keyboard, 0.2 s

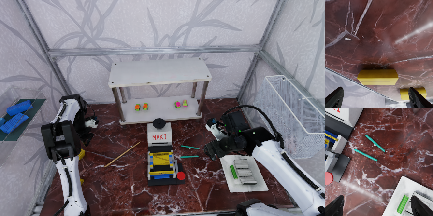R 228 644 385, -21 89 40, 88 0 48, 88. L -438 762 498, -17 95 -26, 86 1 -51, 88. Camera 828, 0 72 70, 100 0 0

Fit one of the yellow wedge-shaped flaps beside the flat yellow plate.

L> f1
